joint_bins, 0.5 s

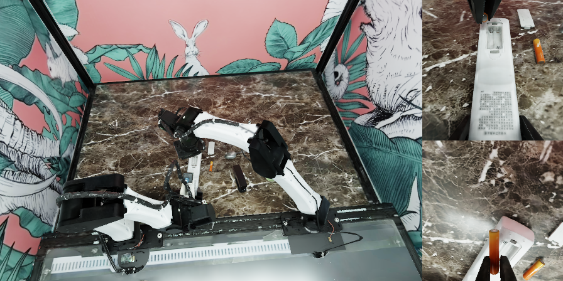R joints 56 136 121 -68 3 37, 277 99 55, 10 7 -99, 33 -94 -3, 9. L joints -84 86 20 -4 -52 -65, 152 103 13, 79 -13 -59, -16 -99 -1, 48. Camera -155 38 853, 52 -3 -85, -8 -100 -2

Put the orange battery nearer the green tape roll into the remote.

137 130 130 113 132 193 0 128 128 128 128 128 128 13
